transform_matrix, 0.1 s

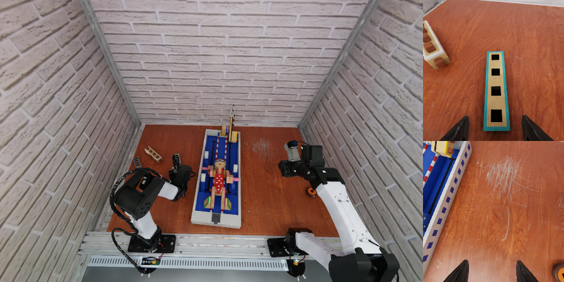R 296 -286 212, 63 11 -77, 17 -99 -1, 47. L 362 237 37, 82 25 -52, 28 -96 -1, 57. Camera -118 50 890, 63 1 -78, 2 -100 1
right matrix: 0.758 0.168 0.630 0.296 0.125 -0.986 0.111 -0.286 0.640 -0.005 -0.768 0.212; gripper: 0.047
left matrix: 0.500 0.282 0.819 0.362 0.134 -0.959 0.249 0.237 0.856 -0.015 -0.517 0.037; gripper: 0.057

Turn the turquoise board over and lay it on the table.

right matrix: 0.758 0.169 0.630 0.296 0.127 -0.986 0.112 -0.286 0.640 -0.005 -0.768 0.213; gripper: 0.048
left matrix: 0.487 0.277 0.828 0.367 0.138 -0.961 0.240 0.236 0.862 -0.002 -0.506 0.041; gripper: 0.056
